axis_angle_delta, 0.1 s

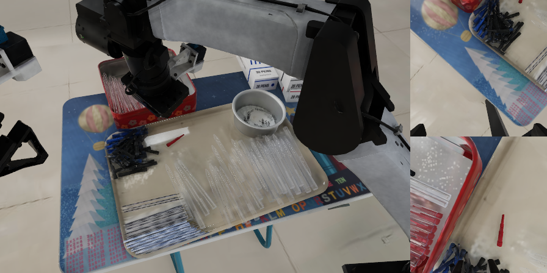R 325 83 86, 27 -7 -96, -69 -71 -15, 22. L 184 272 176, 34 -23 -91, -58 -82 -1, 94. Camera -72 42 491, 63 -7 -78, -7 -100 4

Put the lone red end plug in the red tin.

right position: -1.6 -0.9 -0.4; rotation: -0.31 0.51 -0.80 6.3; gripper: 2.5
left gripper: 9.4
